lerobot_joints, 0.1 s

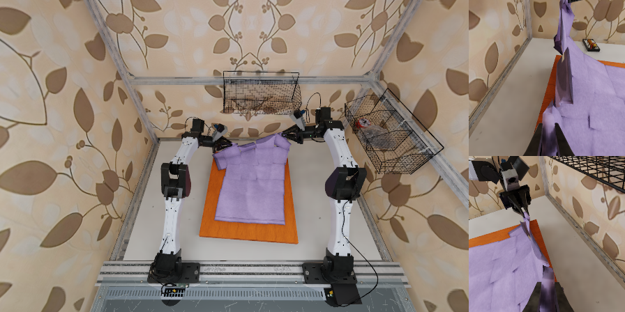R joints -2 140 143 -60 -64 -44, 550 -172 253, 26 90 -35, 93 -33 -16, 12. L joints -5 146 134 -41 68 50, 554 93 178, 12 -95 -30, -99 -14 4, 11. Camera -124 60 913, 63 1 -78, 1 -100 -1
{"right_j1.pos": -1.7, "right_j2.pos": 140.1, "right_j3.pos": 143.2, "right_j4.pos": -59.6, "right_j5.pos": -64.3, "right_j6.pos": -44.4, "right_grip.pos": 12, "left_j1.pos": -5.3, "left_j2.pos": 145.9, "left_j3.pos": 134.0, "left_j4.pos": -41.4, "left_j5.pos": 68.5, "left_j6.pos": 49.7, "left_grip.pos": 12}

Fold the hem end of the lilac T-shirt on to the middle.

{"right_j1.pos": -1.1, "right_j2.pos": 130.6, "right_j3.pos": 129.2, "right_j4.pos": -52.3, "right_j5.pos": -63.8, "right_j6.pos": -35.3, "right_grip.pos": 0, "left_j1.pos": -3.4, "left_j2.pos": 140.8, "left_j3.pos": 134.2, "left_j4.pos": -56.9, "left_j5.pos": 67.0, "left_j6.pos": 61.9, "left_grip.pos": 0}
